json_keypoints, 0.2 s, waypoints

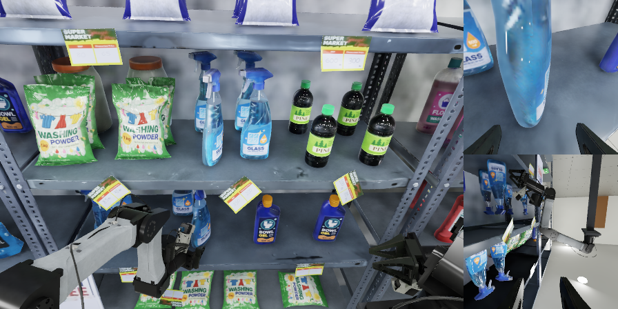R 160 -325 344, 28 93 -25, -96 29 -1, 37. L 456 102 63, 78 -50 -37, -53 -85 3, 77. Camera -200 58 873, 83 -10 -55, -10 -99 3
{"right": {"points": [126.5, -435.9, 374.7, 187.6, -333.0, 344.5, 132.6, -316.5, 344.1]}, "left": {"points": [362.5, 162.0, 107.8, 430.6, 60.6, 64.9, 482.0, 142.7, 62.0]}}

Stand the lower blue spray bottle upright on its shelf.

{"right": {"points": [127.4, -436.2, 375.7, 187.8, -333.3, 344.6, 133.0, -317.1, 344.2]}, "left": {"points": [345.4, 187.3, 169.6, 411.9, 88.5, 118.9, 463.3, 171.0, 118.6]}}
